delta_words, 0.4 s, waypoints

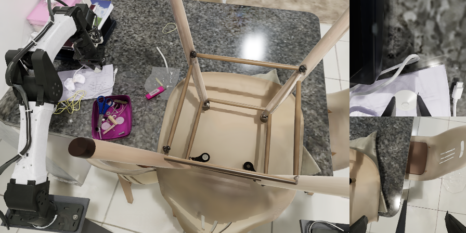R 471 392 320, 3 87 50, 100 1 -9, 92. L -334 680 666, 2 99 12, 99 -1 -11, 23. Camera 707, -4 84 54, 100 5 0

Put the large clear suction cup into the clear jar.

R right 0 L right 2 up 44 away 9 tipaway 5 close 1
